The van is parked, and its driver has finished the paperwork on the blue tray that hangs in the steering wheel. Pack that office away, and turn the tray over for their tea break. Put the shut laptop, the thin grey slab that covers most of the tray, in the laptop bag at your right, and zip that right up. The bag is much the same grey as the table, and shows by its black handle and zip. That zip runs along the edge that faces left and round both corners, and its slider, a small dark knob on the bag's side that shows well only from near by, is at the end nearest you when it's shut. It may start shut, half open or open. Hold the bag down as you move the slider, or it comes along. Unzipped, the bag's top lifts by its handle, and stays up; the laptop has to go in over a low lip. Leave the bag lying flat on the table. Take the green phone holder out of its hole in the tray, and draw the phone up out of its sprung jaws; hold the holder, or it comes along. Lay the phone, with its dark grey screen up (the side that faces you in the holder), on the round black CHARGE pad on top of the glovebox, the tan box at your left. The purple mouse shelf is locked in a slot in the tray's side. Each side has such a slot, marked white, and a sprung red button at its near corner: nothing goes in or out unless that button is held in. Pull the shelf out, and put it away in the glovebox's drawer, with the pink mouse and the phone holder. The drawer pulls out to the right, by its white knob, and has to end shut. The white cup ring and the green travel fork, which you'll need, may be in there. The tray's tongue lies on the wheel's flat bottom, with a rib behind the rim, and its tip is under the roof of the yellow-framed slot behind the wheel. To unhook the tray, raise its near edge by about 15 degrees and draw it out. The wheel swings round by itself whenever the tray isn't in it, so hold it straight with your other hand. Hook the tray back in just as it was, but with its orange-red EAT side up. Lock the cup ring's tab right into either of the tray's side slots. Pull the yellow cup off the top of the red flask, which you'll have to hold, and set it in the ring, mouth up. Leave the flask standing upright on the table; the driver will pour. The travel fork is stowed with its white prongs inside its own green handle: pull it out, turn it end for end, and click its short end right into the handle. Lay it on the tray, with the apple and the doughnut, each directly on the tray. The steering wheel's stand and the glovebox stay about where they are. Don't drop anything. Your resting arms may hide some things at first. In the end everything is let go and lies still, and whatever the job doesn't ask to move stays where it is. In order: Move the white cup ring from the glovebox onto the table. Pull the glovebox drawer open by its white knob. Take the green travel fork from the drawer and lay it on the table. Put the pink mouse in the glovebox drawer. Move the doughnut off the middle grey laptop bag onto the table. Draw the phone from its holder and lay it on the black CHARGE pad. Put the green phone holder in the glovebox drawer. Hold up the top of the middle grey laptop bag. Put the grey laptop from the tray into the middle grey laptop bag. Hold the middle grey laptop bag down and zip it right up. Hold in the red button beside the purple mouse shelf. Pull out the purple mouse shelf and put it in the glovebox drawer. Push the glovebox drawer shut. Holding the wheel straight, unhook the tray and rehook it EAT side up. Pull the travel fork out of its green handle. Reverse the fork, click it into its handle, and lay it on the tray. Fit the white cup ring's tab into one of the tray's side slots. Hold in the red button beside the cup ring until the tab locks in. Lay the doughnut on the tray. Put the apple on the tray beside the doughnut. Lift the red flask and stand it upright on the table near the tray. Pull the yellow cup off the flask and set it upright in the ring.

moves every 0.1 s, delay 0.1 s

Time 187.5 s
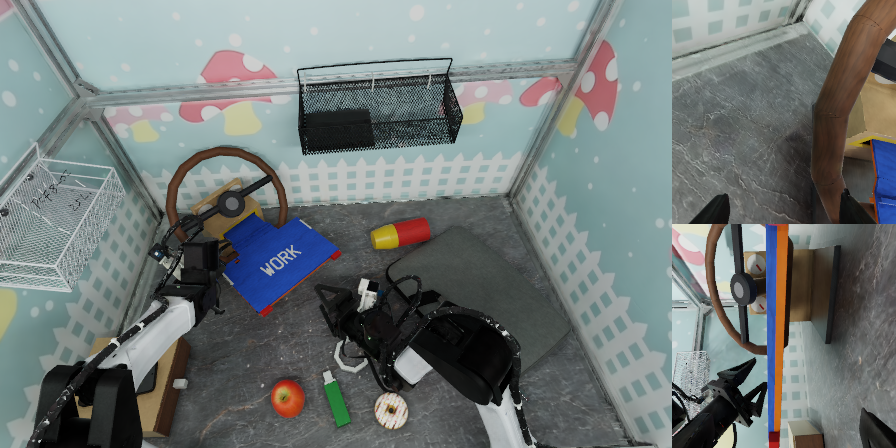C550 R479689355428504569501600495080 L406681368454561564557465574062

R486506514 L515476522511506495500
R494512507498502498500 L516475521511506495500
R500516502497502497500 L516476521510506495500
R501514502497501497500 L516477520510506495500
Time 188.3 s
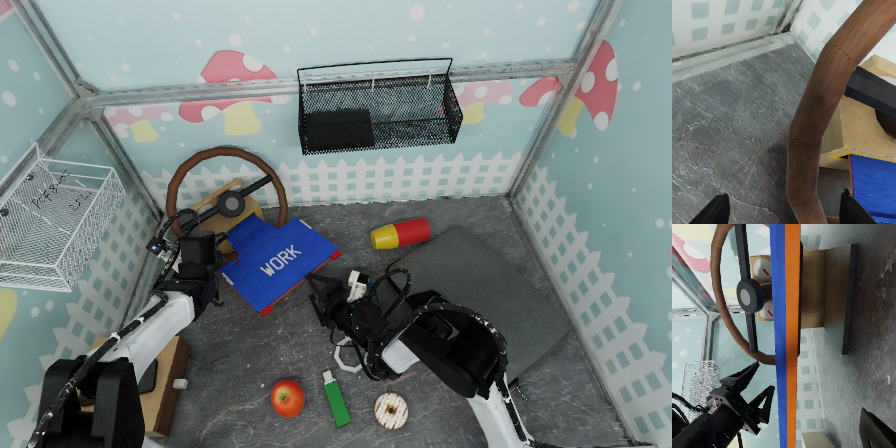C550 R476689359428503569499600495080 L408676373457557570557458570062

R500502501 L506498502501503499500
L504499500
R499498500
hold
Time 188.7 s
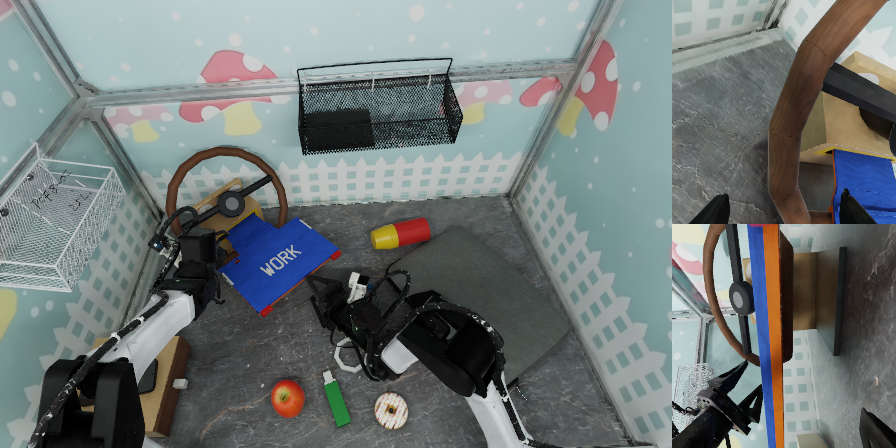C550 R476691359429504570500600494080 L410675374460557572559455568062

L499500498
L499499498
L499499498
L499499498
L499500498
L499500498
L499500498
L499501498
L499502498
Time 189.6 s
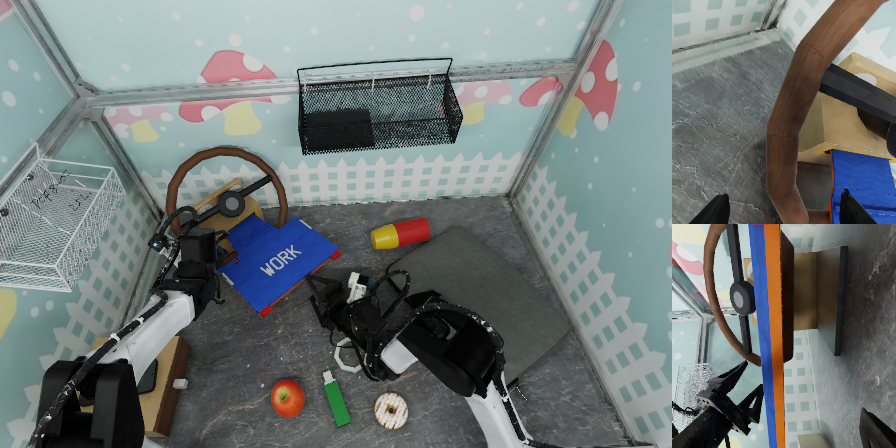C550 R476691359429504570500600494080 L410675374460556572559455567062

L499502499
L499502499
R495501505 L497505505
R489502509500500499500 L494508511501500500500
R484502513 L492511515
R483504514 L492515520
